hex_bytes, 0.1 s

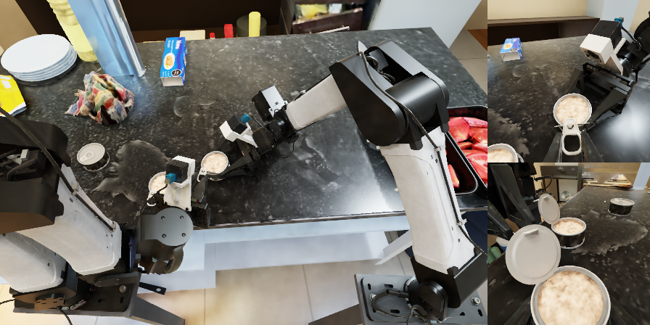R -63 537 360, -88 25 -41, -42 2 91, 64. L -95 487 288, 27 22 94, 96 0 -28, 20. Camera 562, -1 83 56, 100 1 0

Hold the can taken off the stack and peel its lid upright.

800800800800800800C15800800800800800800FFF
